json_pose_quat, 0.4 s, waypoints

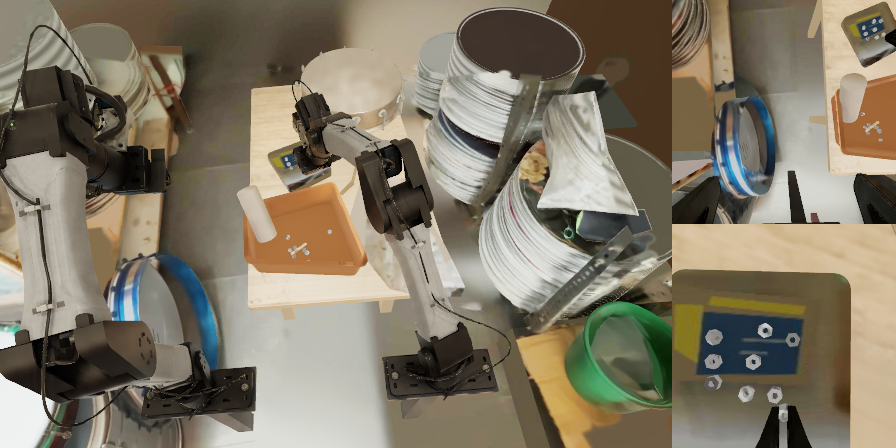R 531 -5 34, 43 21 -88, 42 -91 -2, 7. L 277 274 306, 47 -1 -88, 0 -100 2, 92. Camera -174 -29 833, 54 -3 -84, -7 -100 -1
{"right": {"position": [0.531, -0.005, 0.034], "rotation": [0.059, -0.948, -0.204, -0.238], "gripper": 0.007}, "left": {"position": [0.277, 0.274, 0.306], "rotation": [0.007, 0.971, 0.004, 0.240], "gripper": 0.092}}

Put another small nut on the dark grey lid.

{"right": {"position": [0.550, -0.002, 0.046], "rotation": [0.070, -0.929, -0.248, -0.266], "gripper": 0.000}, "left": {"rotation": [0.007, 0.971, 0.003, 0.240]}}
